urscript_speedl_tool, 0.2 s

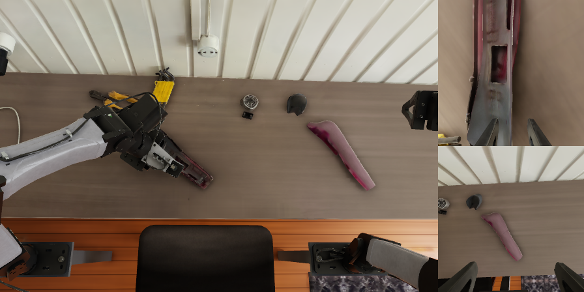R 440 558 260, 3 89 46, 100 -1 -3, 84. L -114 820 237, 27 96 5, -53 19 -83, 33. Camera 865, 6 95 31, 100 -6 0

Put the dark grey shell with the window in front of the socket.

speedl(in_tool([-0.122, -0.023, 0.159, 0.17, -0.15, -0.42]), a=5) # right
rq_move(49) # right
speedl(in_tool([0.000, 0.000, 0.000, 0.00, 0.00, 0.00]), a=5) # left
rq_move(255) # left
